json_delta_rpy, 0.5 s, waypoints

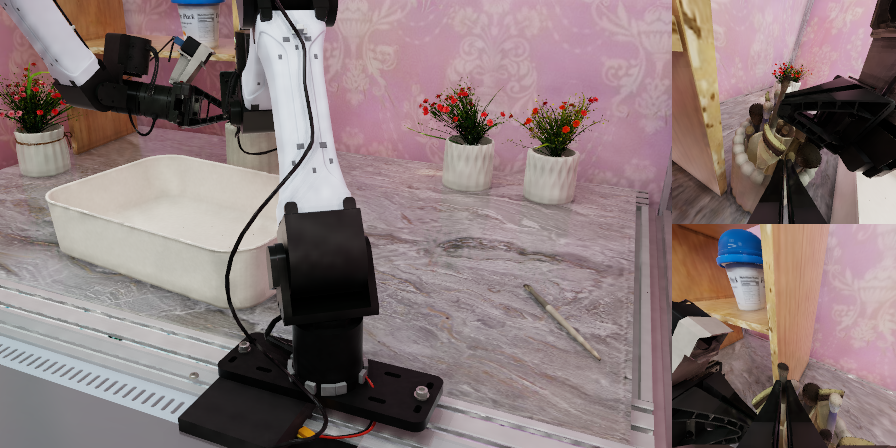R 494 67 178, 81 58 -3, 58 -81 0, 6. L 468 96 132, 42 -89 -16, -84 -45 30, 4. Camera -438 -509 378, 84 38 -39, 41 -91 0

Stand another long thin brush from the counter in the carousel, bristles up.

{"right": {"position": {"x": 0.2, "y": -0.2, "z": -1.9}, "rotation": {"roll": 0.1, "pitch": 0.4, "yaw": 0.1}, "grip": 0.22}, "left": {"position": {"x": -2.7, "y": 0.1, "z": -13.3}, "rotation": {"roll": 0.7, "pitch": 3.1, "yaw": 0.1}, "grip": 0.05}}
